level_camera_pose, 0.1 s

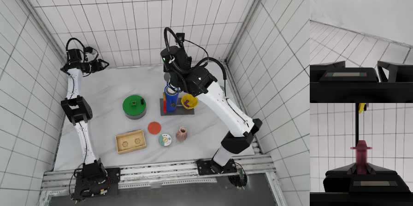R 79 489 514, 5 32 95, -100 0 6, 21. L -336 770 728, 58 53 62, -79 55 27, 66. Camera 933, -2 86 50, 100 2 0
R520622379505532595400500506021 L416692432558553562421555527066

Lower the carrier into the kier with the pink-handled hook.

R519624379504530595400497506008
